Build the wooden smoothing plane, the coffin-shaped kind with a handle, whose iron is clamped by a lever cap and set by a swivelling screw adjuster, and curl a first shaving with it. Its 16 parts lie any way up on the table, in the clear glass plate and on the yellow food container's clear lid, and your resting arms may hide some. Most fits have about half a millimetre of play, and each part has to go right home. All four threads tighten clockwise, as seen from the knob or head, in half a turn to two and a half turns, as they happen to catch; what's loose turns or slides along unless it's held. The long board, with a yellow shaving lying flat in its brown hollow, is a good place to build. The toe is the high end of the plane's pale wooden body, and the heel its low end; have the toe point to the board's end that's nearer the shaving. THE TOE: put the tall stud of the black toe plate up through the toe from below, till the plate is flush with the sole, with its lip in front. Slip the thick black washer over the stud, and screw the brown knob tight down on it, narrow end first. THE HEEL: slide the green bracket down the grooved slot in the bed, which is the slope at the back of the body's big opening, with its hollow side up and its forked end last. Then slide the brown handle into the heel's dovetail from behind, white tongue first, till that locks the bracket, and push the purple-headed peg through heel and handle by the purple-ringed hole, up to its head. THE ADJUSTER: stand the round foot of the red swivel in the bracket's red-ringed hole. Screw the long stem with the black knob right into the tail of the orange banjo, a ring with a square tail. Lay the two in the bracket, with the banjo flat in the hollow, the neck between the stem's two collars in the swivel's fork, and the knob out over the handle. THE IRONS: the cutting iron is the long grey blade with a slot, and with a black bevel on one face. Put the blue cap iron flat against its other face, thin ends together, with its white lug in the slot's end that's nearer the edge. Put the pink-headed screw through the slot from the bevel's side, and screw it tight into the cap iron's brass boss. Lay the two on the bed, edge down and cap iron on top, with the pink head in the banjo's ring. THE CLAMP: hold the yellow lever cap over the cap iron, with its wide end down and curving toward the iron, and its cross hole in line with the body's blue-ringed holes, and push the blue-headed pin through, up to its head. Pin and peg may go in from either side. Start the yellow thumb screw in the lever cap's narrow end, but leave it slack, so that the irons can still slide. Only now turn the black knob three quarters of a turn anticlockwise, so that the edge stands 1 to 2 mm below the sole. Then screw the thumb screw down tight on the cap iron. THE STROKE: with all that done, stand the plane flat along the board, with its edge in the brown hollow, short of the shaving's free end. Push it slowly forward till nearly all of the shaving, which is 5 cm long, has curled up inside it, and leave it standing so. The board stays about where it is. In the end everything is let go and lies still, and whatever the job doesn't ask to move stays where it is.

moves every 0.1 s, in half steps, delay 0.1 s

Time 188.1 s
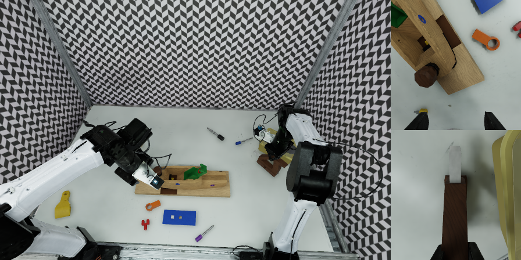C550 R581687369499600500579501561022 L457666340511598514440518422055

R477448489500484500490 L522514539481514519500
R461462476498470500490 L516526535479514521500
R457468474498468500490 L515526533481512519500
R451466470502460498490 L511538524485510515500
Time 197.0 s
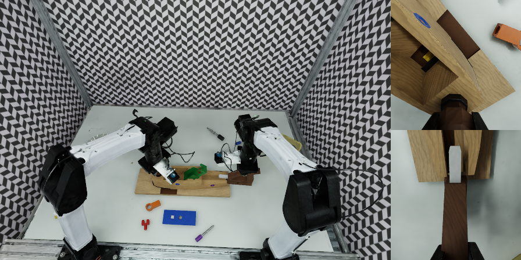C550 R545682348499600498510502599022 L463685350499600500430500429030

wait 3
R496498502
R494498504
R492498504
R490502500
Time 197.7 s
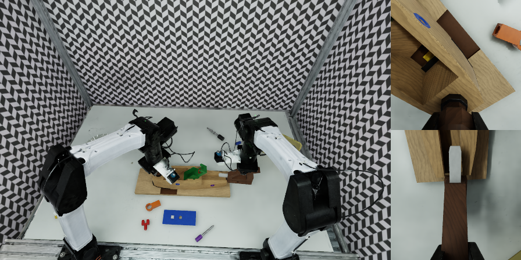C550 R545681349499600500511501599022 L463685350499600500430500429030

R492504494
R494506490
R495506488
R495508486
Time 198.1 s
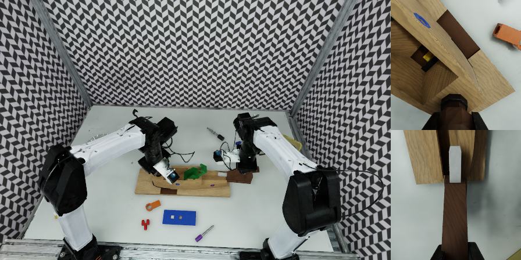C550 R544681349499600500511500599022 L463685350499600500430500429030

R495508488498496500490
R494506490498494500490
R492508490498492500490
R492506492498492500490
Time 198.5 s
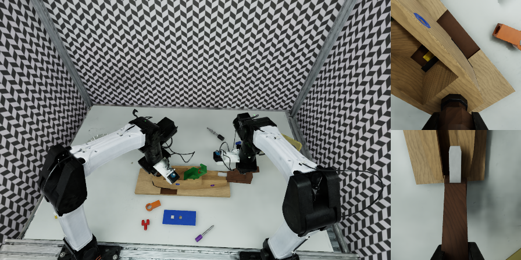C550 R544681349499600500511500599022 L463685350499600500430500429030

R490506494496490502490
R490506496496490502490
R488506499496490502490
R486506499496490502490
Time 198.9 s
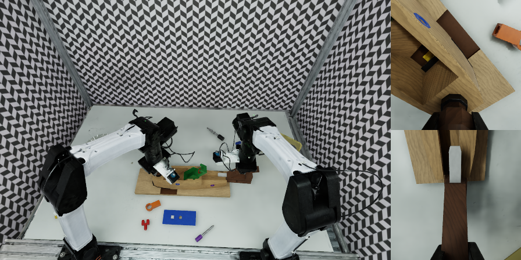C550 R544681349500600500509500600022 L463685350499600500430500429030

R484508501496488502490
R484508503498488502490
R484510503496490502490
R486510501496492502490
